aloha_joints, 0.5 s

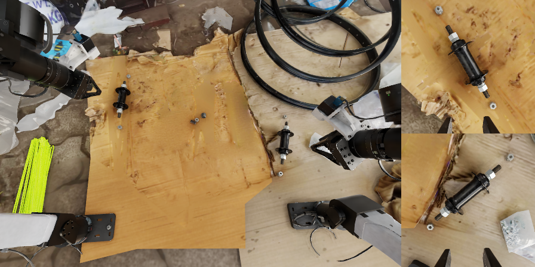R joints 7 54 50 -69 -8 -23, 180 -313 139, 27 18 -94, 52 -85 -1, 32. L joints -5 97 84 -59 8 25, 378 304 143, 29 -17 -94, -52 -85 -1, 31. Camera 76 7 547, 35 -2 -94, -5 -100 1
[-0.085, 1.699, 1.475, -1.031, 0.146, 0.436, 0.32, 0.126, 0.940, 0.873, -1.206, -0.141, -0.402, 0.34]

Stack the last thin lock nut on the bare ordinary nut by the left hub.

[-0.083, 1.711, 1.472, -1.029, 0.155, 0.434, 0.32, 0.126, 0.940, 0.873, -1.206, -0.141, -0.402, 0.35]
